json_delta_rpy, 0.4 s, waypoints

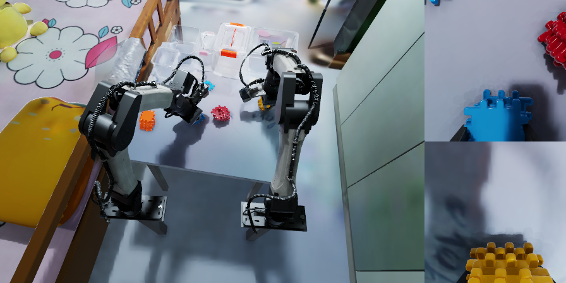R 437 -218 24, 0 0 -100, 98 19 0, 49. L 364 67 23, 33 -26 -91, -63 -78 0, 49. Camera -167 -38 828, 46 3 -89, 6 -100 0

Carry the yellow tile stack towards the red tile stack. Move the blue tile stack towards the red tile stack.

{"right": {"rotation": {"roll": 0.0, "pitch": 0.0, "yaw": -0.1}, "grip": 0.40}, "left": {"position": {"x": 4.4, "y": -10.2, "z": 0.9}, "rotation": {"roll": -2.3, "pitch": -1.3, "yaw": -2.4}, "grip": 0.44}}
